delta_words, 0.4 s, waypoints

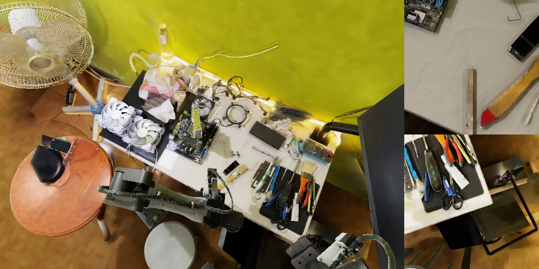R 288 707 -61, 33 88 33, 68 2 -73, 93. L 31 941 138, 5 83 55, 100 -1 -8, 27. Camera 1020, 0 93 36, 100 0 0

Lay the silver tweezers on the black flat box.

R right 0 tipaway 0 open 1 L left 1 down 31 away 26 tipnear 1 cw 1 tipright 9 close 1
